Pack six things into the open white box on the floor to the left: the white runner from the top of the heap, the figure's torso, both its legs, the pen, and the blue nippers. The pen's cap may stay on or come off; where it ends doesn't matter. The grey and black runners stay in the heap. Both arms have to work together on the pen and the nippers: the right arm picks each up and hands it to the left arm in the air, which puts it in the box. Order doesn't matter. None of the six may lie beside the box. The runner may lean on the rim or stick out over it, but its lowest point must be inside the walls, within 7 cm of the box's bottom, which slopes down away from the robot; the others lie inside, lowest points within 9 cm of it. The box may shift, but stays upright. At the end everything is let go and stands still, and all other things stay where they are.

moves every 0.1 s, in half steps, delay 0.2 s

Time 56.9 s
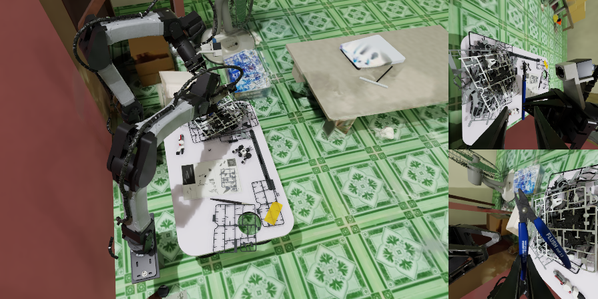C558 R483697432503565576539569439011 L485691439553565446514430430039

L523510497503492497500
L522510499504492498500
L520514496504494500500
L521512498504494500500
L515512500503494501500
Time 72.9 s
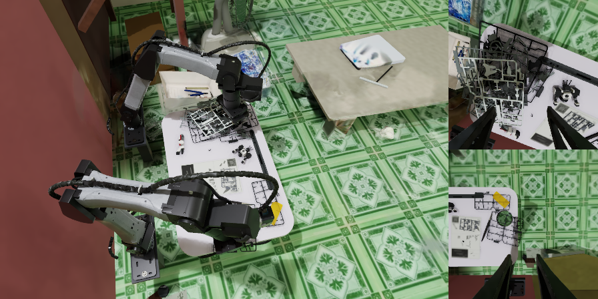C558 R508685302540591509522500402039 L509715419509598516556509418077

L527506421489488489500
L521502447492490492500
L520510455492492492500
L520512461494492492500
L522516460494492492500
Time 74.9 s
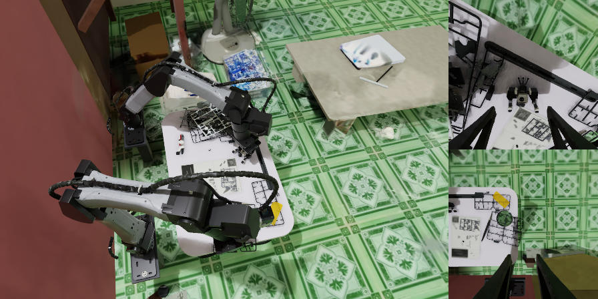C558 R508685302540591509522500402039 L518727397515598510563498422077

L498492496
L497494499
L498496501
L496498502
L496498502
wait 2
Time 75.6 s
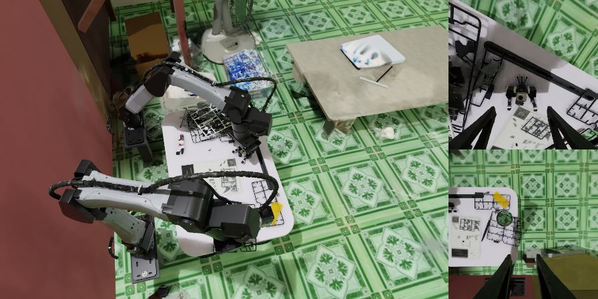C558 R508685302540591509522500403039 L518726397515598510563498422077

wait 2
L505518502500504500505
L510534502501506502505
L512536502501506502500
L507546501501506502500
L504542500
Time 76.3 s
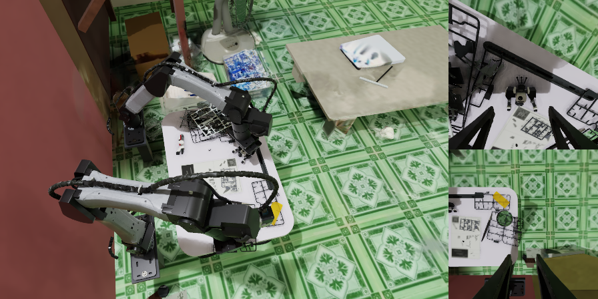C558 R508685302540591509522500403039 L518728397515598510562498422082

L504536500
L506532499
L506528499
L504528500
L503530501
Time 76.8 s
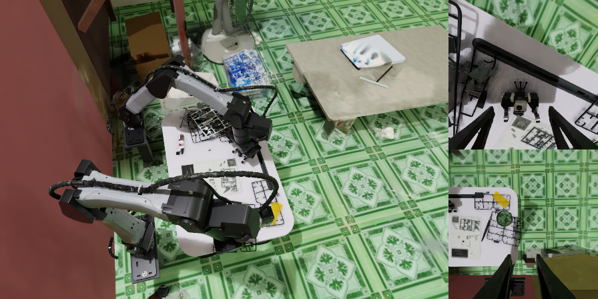C558 R508685302540591509522500403039 L519733396514598510562499421082

L501532502
L501528502
L503522501
L503514501
L501510502
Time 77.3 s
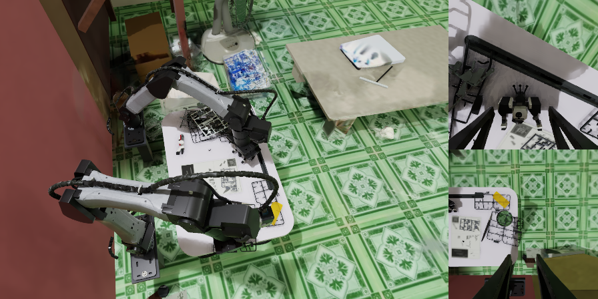C558 R508685302540591509522500403039 L519736396515598510562499421082

L501510502501504502495
L501510502501504502495
L501510502501504502492
L501510502500502500492
L501508502500502500492
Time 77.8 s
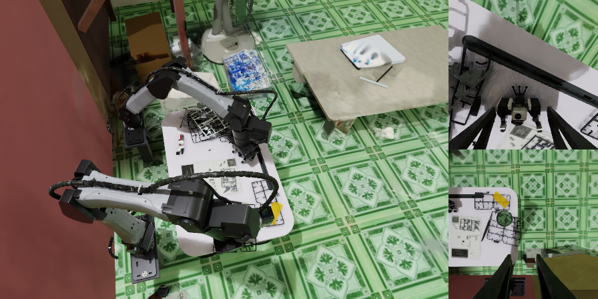C558 R508685302540591509522500403039 L519736396515598510561499421076

L501508502500502500492
L499508503500502500492
L499508503501500502492
L499506503501500502492
L499504503500500500492
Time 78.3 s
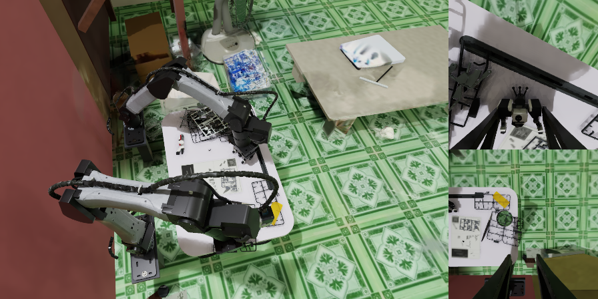C558 R508685302540591509522500403039 L519737396515598510560499420063

L499504503500500500495
L499504503500500500506
L499504503
L499504503
L497504503
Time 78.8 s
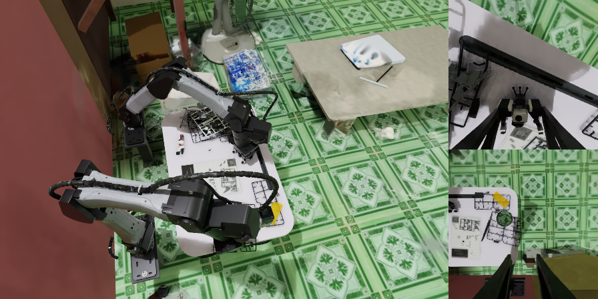C558 R508685302540591509522500403039 L519737396515598510560499420062

L497504503
L497504503
L497504503
L497504503
L497504503
L497504503
L497504503
L497504503
L497504503
L497504503
L497476503
L496448506
L489406520499502503500
L484366533499504503500
L471364549498506501500
L458370559497506499500
L462398543497506497500
L456426545497506499500
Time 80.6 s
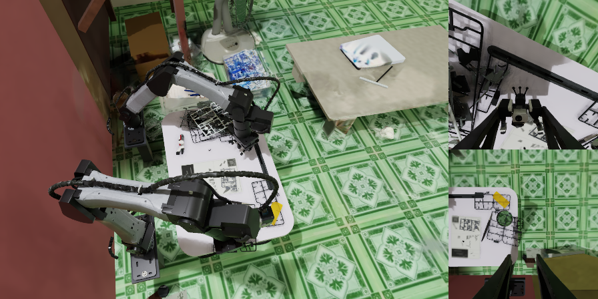C558 R508685302540591509522500403039 L516725403511599510559501419062

L451450549496508502500
L444458563496510502500
L449452570496508495500
L459446568494510492500
L464448563495512489500
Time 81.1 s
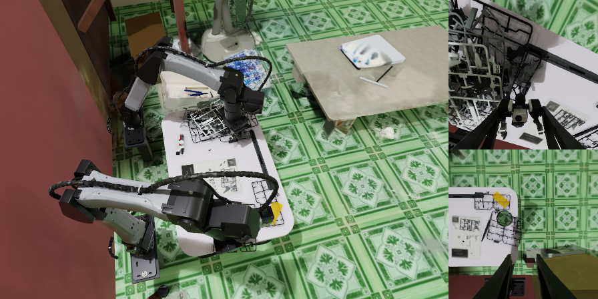C558 R508685302540591509522500402039 L507722415504600509557505418062

L466454563495512489500
L460460565496512491500
L462460564496512491500
L462460564496512491500
L462462564496512491500
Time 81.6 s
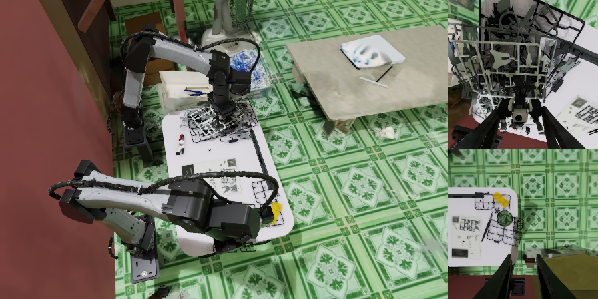C558 R508685302540591509522500402039 L496720430502600507554505416062

L462464564496514491500
L463466566496514491500
L463468566498514490500
L463474566499514492500
L462476564499514492500
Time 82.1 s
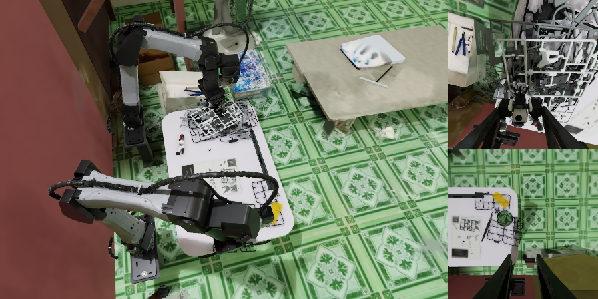C558 R508685302540591509522500403039 L485720447499600503551503414062

L463482566499516492500
L463486566501516491500
L465488565501516491500
L469490565501516491500
L472494566502516490500
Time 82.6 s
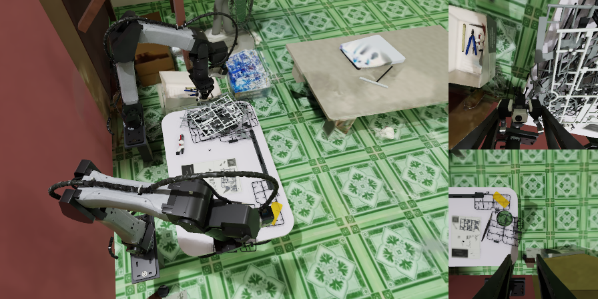C558 R508685302540591509522500403039 L474723462496600501548503412062

L472500566503516492500
L471506565503516492500
L472510566502516495500
L473518568502514495500
L475526567501514497500
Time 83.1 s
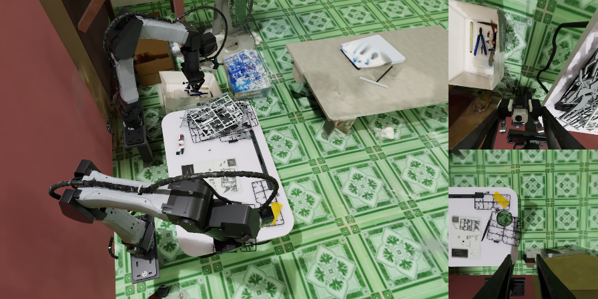C558 R508685302540591509522500403039 L466727474496600499544501410062

L472532566502514499500
L475530567504516498500
L473530570504516498500
L474530572504514498500
L473530575504514498500
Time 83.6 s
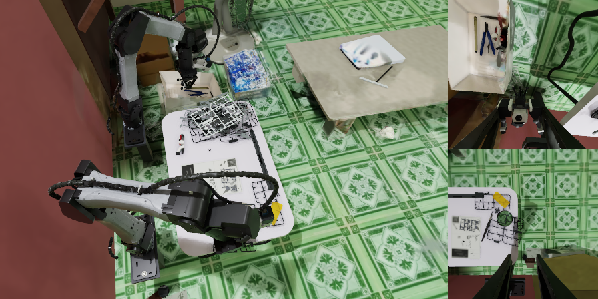C558 R508685302540591509522500403039 L457736486494600496540499408062

L474528576506514499500
L476526582508514499500
L479524587510514498500
L481528587510514498500
L479532583511514500500
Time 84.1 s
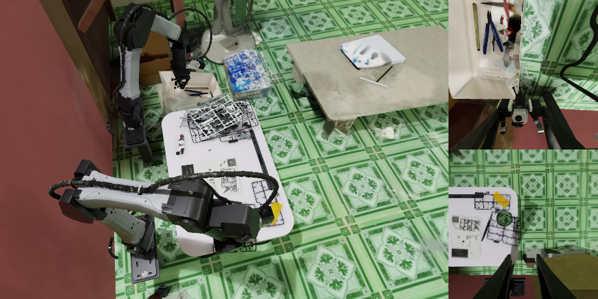C558 R508685302540591509522500403039 L448747498492599493536496407062

L483540577509512501500
L483546572509512501500
L488552568511510500500
L488556564510508498500
L494560557512506497500
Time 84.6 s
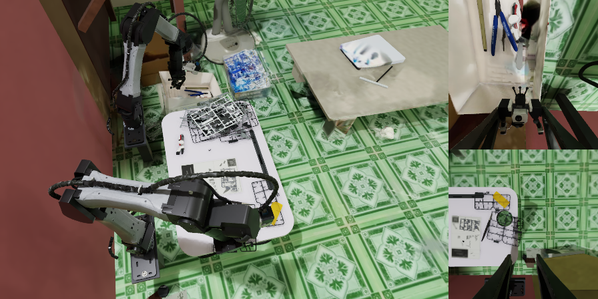C558 R508685302540591509522500403039 L441760508490599492531496405062

L498562555512504497500
L505536548512502497500
L509532542512502497500
L511526541514502496500
L510532539512500497500
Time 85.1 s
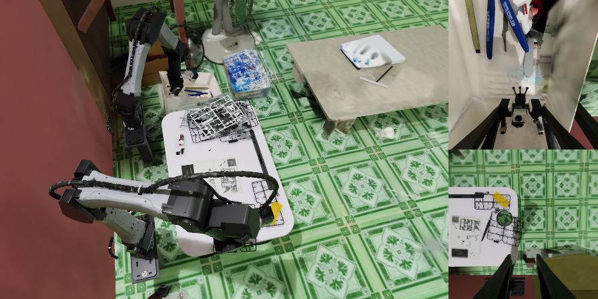C558 R508685302540591509522500403039 L438774511489599492529495404062

L508522534510500498500
L507516532510500498500
L508510534510500498500
L509510531510500498500
L507510527506500499500
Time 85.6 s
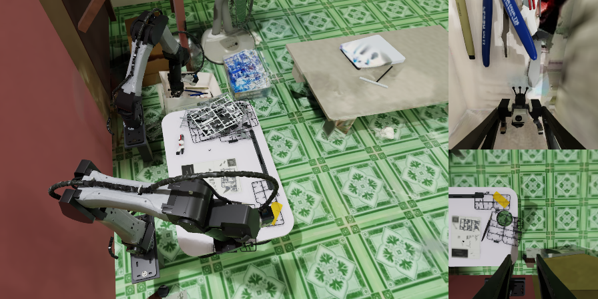C558 R508685302540591509522500403039 L438781513490599494529497404062

L507508527506500499500
L507504527508500499500
L507504527508500499500
L508504525508500499500
L507502521
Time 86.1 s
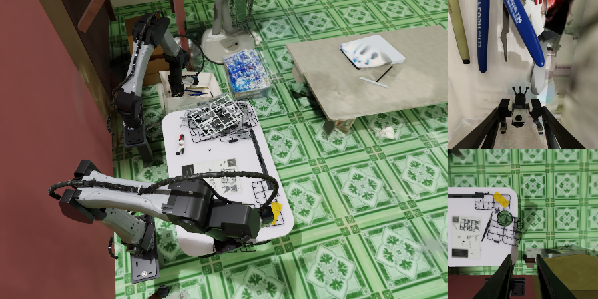C558 R508685302540591509522500403039 L438785513490599495528498404062

L507496521504498500514
L507496521504498500513
L507496521504498500508
L508490523
L508488525506498499500
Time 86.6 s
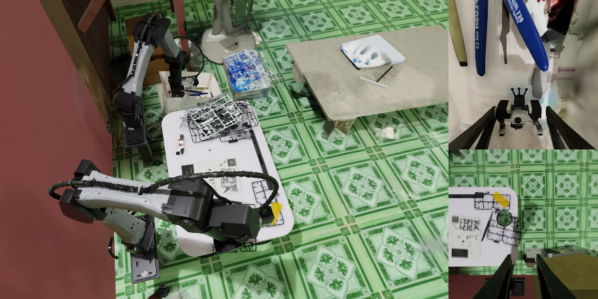C558 R508685302540591509522500403039 L437787513490599495528498404074

L506490519
L504492509
L501494502
L501496502
L500496500
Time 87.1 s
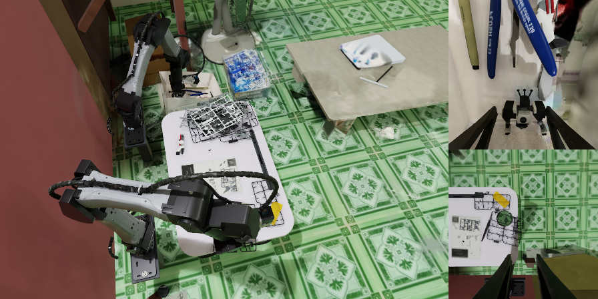C558 R508685302540591509522500402039 L438786516491600497528500404074

L502496499
hold
hold
hold
L503496501
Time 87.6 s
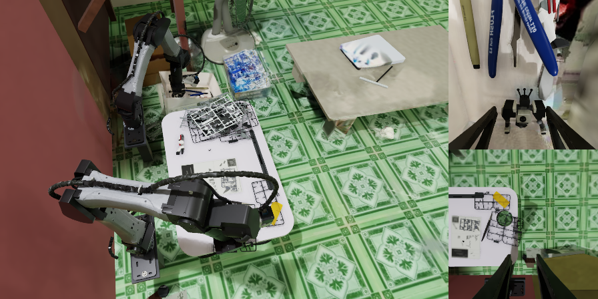C558 R508685302540591509522500403039 L438786516490599497529500404074

hold
L501496502
L501498502
L502498504
L504464500
L505430502
L509386496
L512358488501502497500
L515362465497518497500
L515378444490534498500
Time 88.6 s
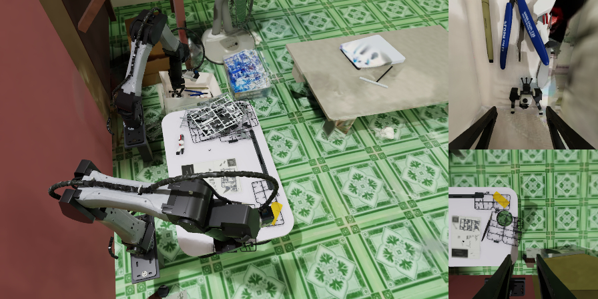C558 R508685302540591509522500403039 L440772518492600500529503404074

L516400421485546500500
L520412409482554499500
L525426407483554496500
L528434408484554494500
L527446410486550493500
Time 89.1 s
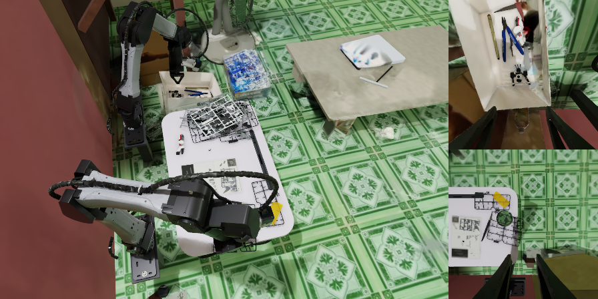C558 R508685302540591509522500403039 L444750510492600501509502400074

L527452410486548493500
L527456410486546493500
L529456411486546493500
L529456411488546492495
L528458412487544495495
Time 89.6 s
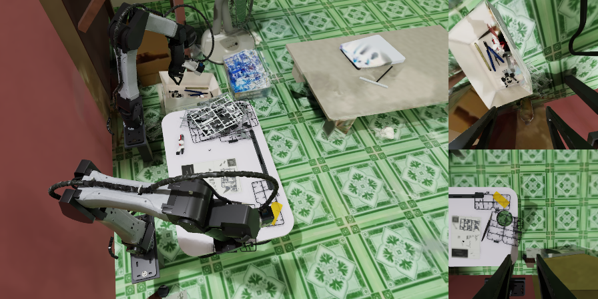C558 R508685302540591509522500403039 L450737494495600499477498403074

L525458411487544495492
L525458411487544495492
L522460410487542495492
L519460407487542495492
L516464406485542496492
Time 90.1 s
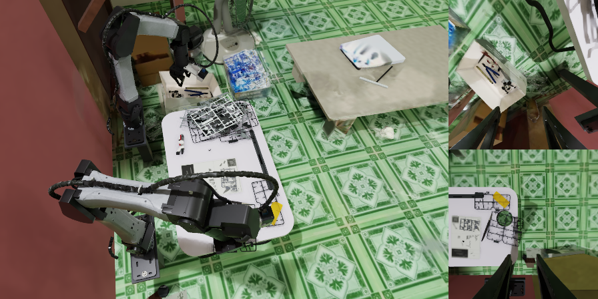C558 R508685302540591509522500403039 L457727480498600498451497413061

L511466404485542496492
L508470403485542496492
L505472400487542495492
L502476399486542497492
L498480399486542497495
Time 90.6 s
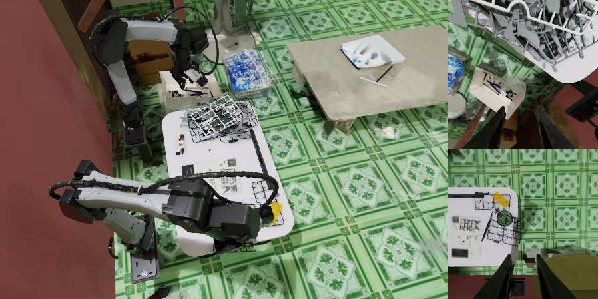C558 R508685302540591509522500403039 L461719464501600495429497430046

L493484398486542497500
L489488398488542497500
L484492398488542497500
L483496400488540497500
L480500402486540497500
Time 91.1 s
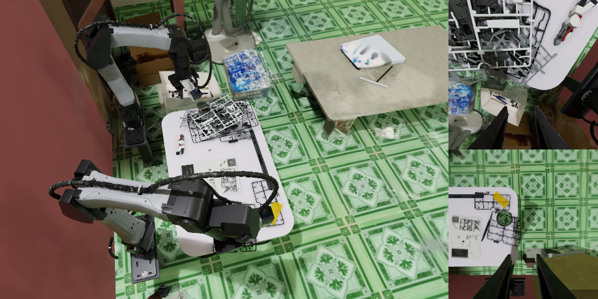C558 R508685302540591509522500403039 L462715447502600492413498450042

L480502402487538499500
L480504402488538498500
L480506402488538498500
L479514405488536497500
L484520407488534497500
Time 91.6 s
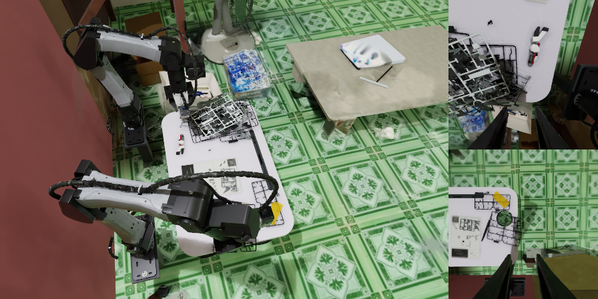C558 R508685302540591509522500403039 L458714427501599489402499480042

L491516434488520497500
L502524443489518496500
L506530447489516496500
L502534445489520496500
L506526458490512498500
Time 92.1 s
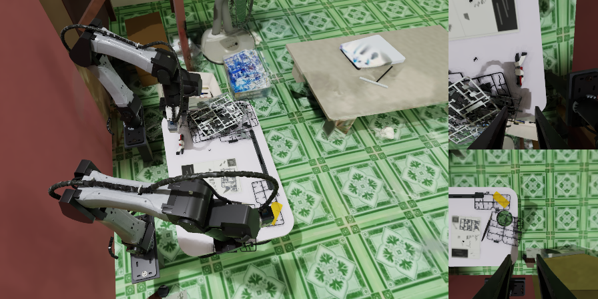C558 R508685302540591509522500403039 L455717414500599486400500499042

L508528468491504499500
L510530472493502499500
L505534472494500501500
L504532474494500501500
L506528478494498501500
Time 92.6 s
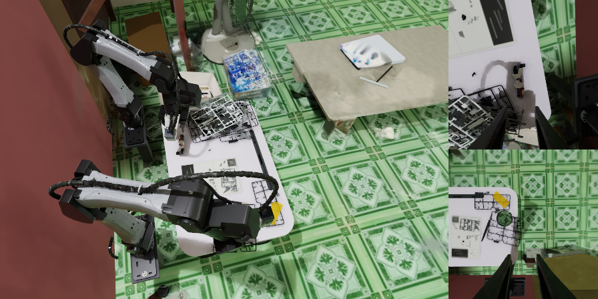C558 R508685302540591509522500403039 L455722409500599485400501505042

L506526478494500502500
L506526478494500502500
L504526479494500502500
L502522484494500502500
L503516486494500502500
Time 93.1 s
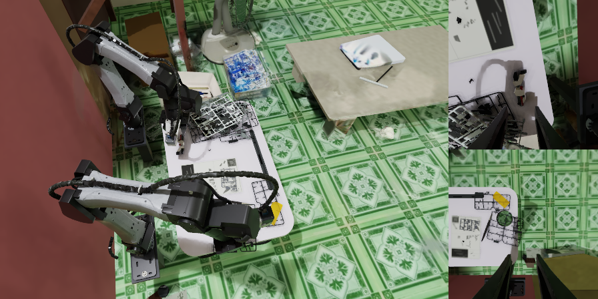C558 R508685302540591509522500403039 L456725407501599485400501505042

L502514488494500502500
L500512489494500502500
L500512489494500502500
L498512490494500502500
L498510490
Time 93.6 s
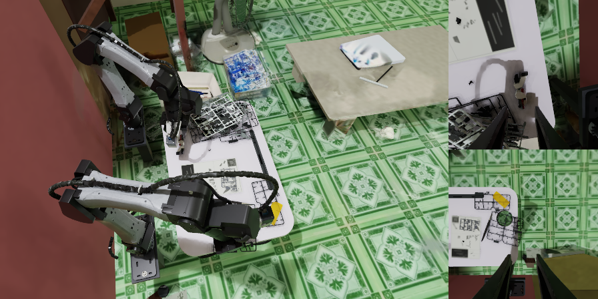C558 R508685302540591509522500403039 L456726406501599484400502505042

L499506492
L499502494
hold
hold
hold
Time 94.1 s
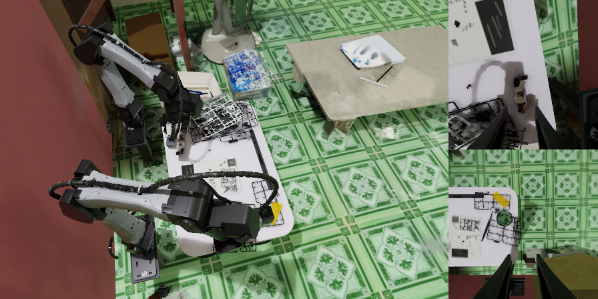C558 R508685302540591509522500403039 L456727405500598482400501505042

hold
L504518505501502502500
L507534506
L508536508501504502500
L509532505
L514524503499504494500
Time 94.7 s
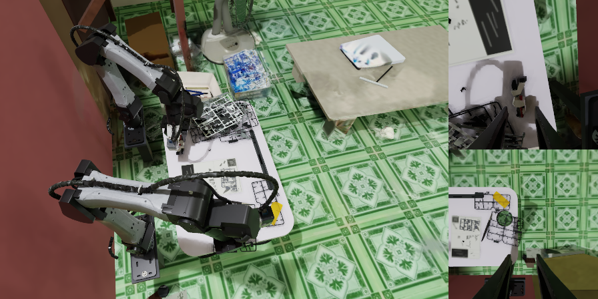C558 R508685302540591509522500403039 L455732405497599483400498505042

L512524502499504494500
L510522502
L510516502
L510514502
L510514502
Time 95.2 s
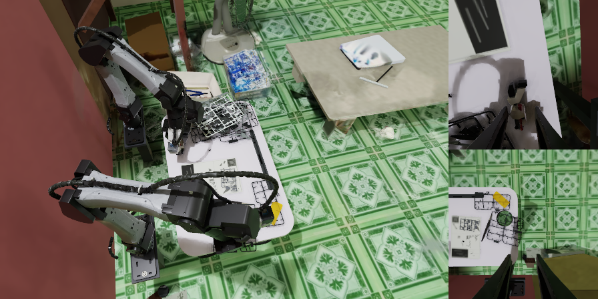C558 R508685302540591509522500403039 L456736405498598483400499506042

L508516503
L506512504
L506506504
L506500504
L505498502499502498495
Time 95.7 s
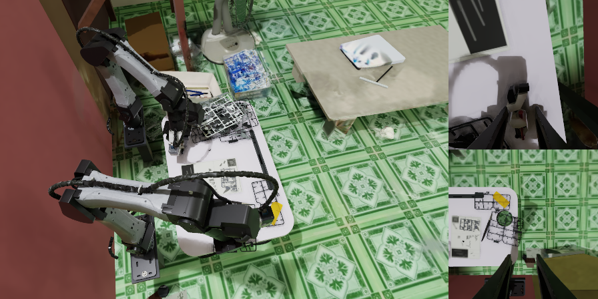C558 R508685302540591509522500402039 L456739405499598482400500506042

L503498503500502500495
L503498503500502500492
L503498503500500500492
L503498503499500498492
L503498503499500498492
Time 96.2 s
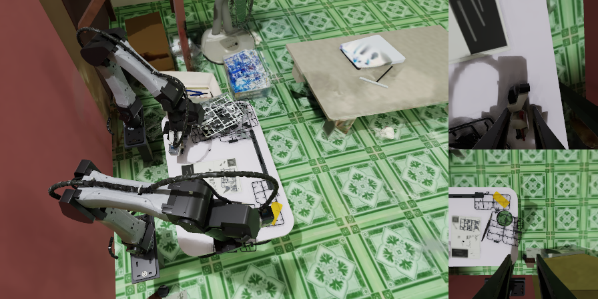C558 R508685302540591509522500402039 L456739405499598482400500507031

L503498501500500500492
L502498499500500500492
L502498499500500500492
L502498499500500500495
L502498499500500500495
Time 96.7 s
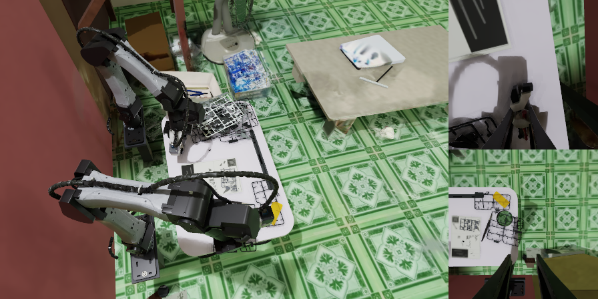C558 R508685302540591509522500402039 L457739406499598482400500507022

L502498499500500500506
hold
hold
hold
hold
hold
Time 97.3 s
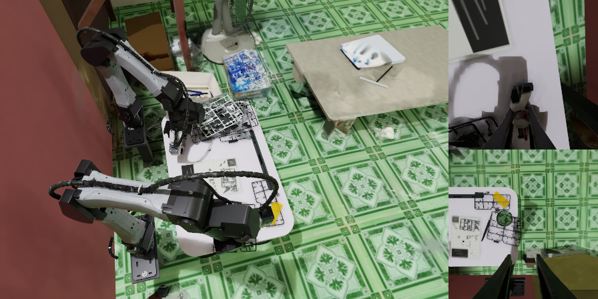C558 R508685302540591509522500402039 L457739406499598482400501507022

hold
L499472503
L499444503
L501408513502488499500
L498384525503474501500
L492394551505462507500
L485414572507456512500
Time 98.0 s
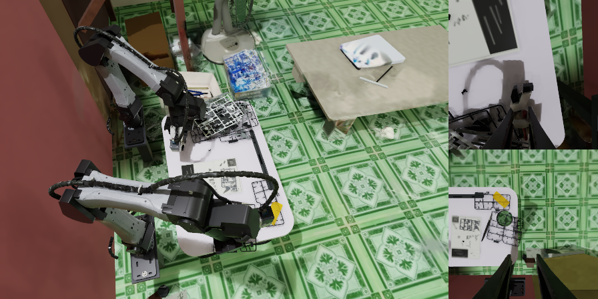C558 R508685302540591509522500402039 L459730406501598482400502505022

L479450587509456516500
L480470591509460516500
L487484592509462511500
L495490594509464507500
L501496593509468507500
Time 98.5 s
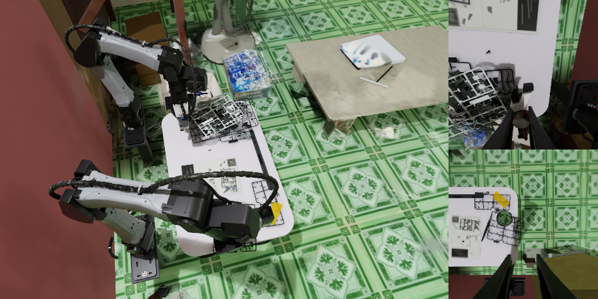C558 R508685302540591509522500402039 L461716419501599483403497477022

L503500592509470507500
L504506592509470507500
L504508592509470507500
L503510592511470506500
L503512592511470506500
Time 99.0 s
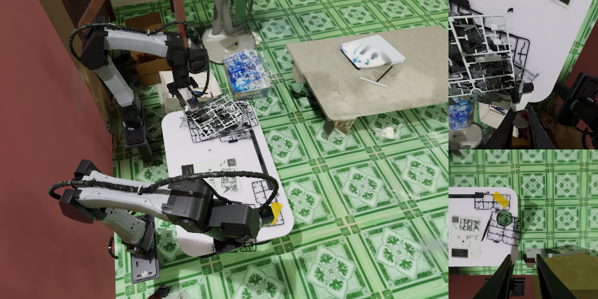C558 R508685302540591509522500402039 L462715439501599485414494450022

L503516592511470506500
L505520593511470506500
L506524595512470503500
L506526595512470503500
L503530594512468503500
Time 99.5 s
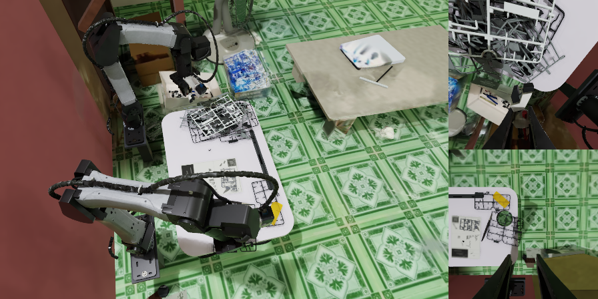C558 R508685302540591509522500402039 L462719456499599487428490431022

L505532593512466503500
L503536592513466505500
L501538593513464505500
L498542592513462505500
L496544593513462505500
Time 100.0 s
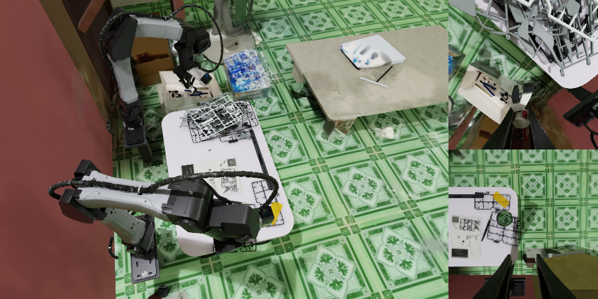C558 R508685302540591509522500402039 L462726473498599489445490417022

L496546591514462507500
L497546590514462507500
L497546590514460507500
L495546589514460507500
L493548590514460507500
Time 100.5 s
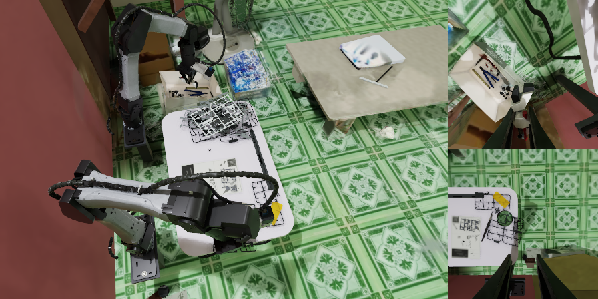C558 R508685302540591509522500402039 L462734487497600491464490407022

L490548589514460507500
L490548589514460507500
L490548589512458508500
L490550587512458508500
L489552585511458511500
